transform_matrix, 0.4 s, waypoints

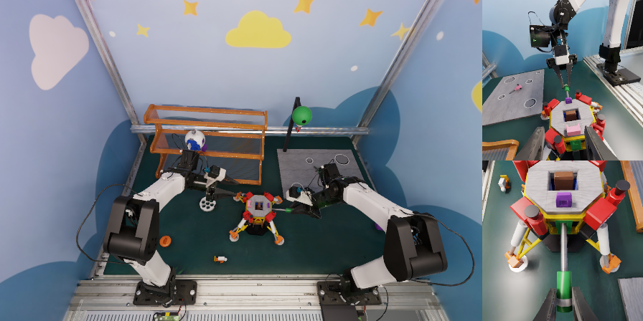R 258 -141 119, 5 68 -73, 100 -7 0, 15. L 283 83 220, -11 -98 -13, -98 13 -13, 42. Camera -138 74 882, 64 -2 -77, 0 -100 2
right matrix: 0.051 0.998 0.048 0.258 0.729 -0.070 0.681 -0.141 0.683 0.000 -0.730 0.119; gripper: 0.015
left matrix: -0.148 -0.982 -0.113 0.283 -0.116 0.131 -0.985 0.083 0.982 -0.133 -0.133 0.220; gripper: 0.042

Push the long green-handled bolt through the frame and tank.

right matrix: 0.047 0.997 0.054 0.261 0.727 -0.071 0.683 -0.123 0.685 0.007 -0.728 0.121; gripper: 0.000
left matrix: -0.151 -0.982 -0.113 0.283 -0.115 0.131 -0.985 0.083 0.982 -0.136 -0.132 0.220
